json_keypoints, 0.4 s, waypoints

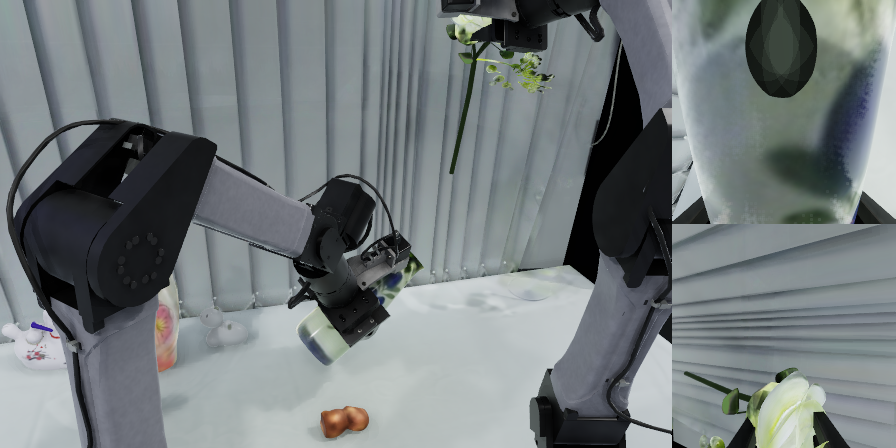R 341 -243 493, 91 25 -33, 35 -7 93, 33. L 298 -67 105, 48 -39 -79, -87 -36 -35, 81. Camera -334 133 560, 87 -24 -43, -27 -96 0
{"right": {"points": [231.2, -273.1, 532.5, 331.1, -241.4, 468.3, 349.9, -244.9, 517.9]}, "left": {"points": [239.8, -20.6, 199.3, 254.0, -84.9, 87.0, 341.0, -49.2, 122.7]}}

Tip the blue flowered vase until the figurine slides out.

{"right": {"points": [231.3, -273.2, 532.4, 337.1, -242.6, 483.7, 344.2, -244.0, 502.4]}, "left": {"points": [253.9, -41.5, 215.6, 291.3, -114.4, 123.1, 341.2, -89.6, 142.6]}}
